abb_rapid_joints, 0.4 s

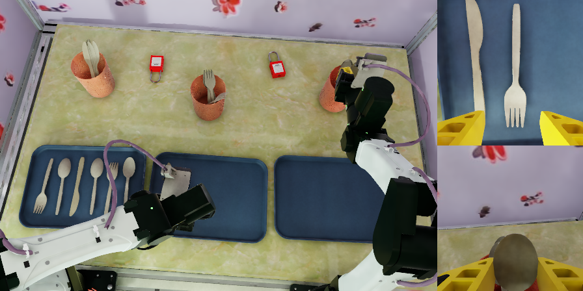R joints -1 109 61 29 4 0, 540 -341 151, 94 -12 -32, -11 -99 3, 31. L joints -61 88 54 -45 -16 -54, 190 75 73, 33 -2 -94, -7 -100 0, 43. Camera 57 -23 879, 34 1 -94, 7 -100 1
T_ROB_R: MoveAbsJ [-1.0,108.9,61.1,29.4,4.1,-0.3], vmax, fine, tool0;
T_ROB_R: g_MoveTo 31.3;
T_ROB_L: MoveAbsJ [-60.6,87.6,54.1,-44.7,-16.3,-53.6], vmax, fine, tool0;
T_ROB_L: g_MoveTo 43.3;

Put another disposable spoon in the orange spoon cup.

T_ROB_R: MoveAbsJ [-1.2,110.9,60.3,34.5,2.5,0.3], vmax, fine, tool0;
T_ROB_R: g_MoveTo 0.0;
T_ROB_L: g_MoveTo 42.4;
